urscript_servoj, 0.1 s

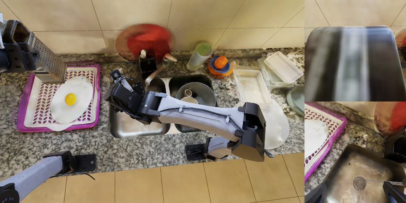R joints 65 98 77 -30 29 25, 263 57 166, 67 28 -69, 45 -89 7, 92. L joints 2 71 96 -67 0 1, 314 324 353, 73 3 -68, 2 -100 -2, 65. Camera 9 -3 707, 35 -9 -93, -9 -99 6
servoj([1.1280, 1.7030, 1.3413, -0.5210, 0.5131, 0.4344]) # right
rq_move(0) # right
servoj([0.0313, 1.2474, 1.6804, -1.1762, 0.0033, 0.0236]) # left
rq_move(76) # left

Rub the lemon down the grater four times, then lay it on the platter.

servoj([1.1753, 1.8204, 1.4211, -0.3939, 0.5622, 0.4304]) # right
servoj([0.0776, 1.3211, 1.7620, -1.1147, 0.0438, 0.0251]) # left
rq_move(188) # left
